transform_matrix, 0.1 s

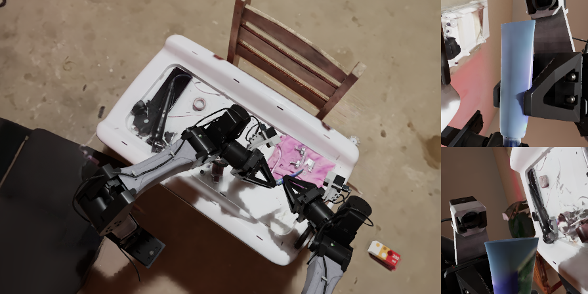R 340 -58 208, 29 92 -27, -25 -20 -95, 20. L 312 -24 214, -1 -96 -29, 5 -29 96, 12. Camera 66 -53 1228, 24 17 -96, 58 -82 0
right matrix: 0.922 -0.252 0.293 0.340 -0.346 -0.200 0.917 -0.058 -0.172 -0.947 -0.272 0.208; gripper: 0.020
left matrix: 0.999 0.046 -0.012 0.312 0.002 -0.292 -0.956 -0.024 -0.048 0.955 -0.292 0.214; gripper: 0.012

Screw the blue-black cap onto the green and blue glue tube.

right matrix: 0.915 -0.350 0.201 0.326 -0.329 -0.358 0.874 -0.055 -0.234 -0.866 -0.443 0.198; gripper: 0.008
left matrix: 0.999 -0.044 -0.023 0.301 -0.040 -0.453 -0.891 -0.022 0.028 0.891 -0.454 0.207; gripper: 0.009
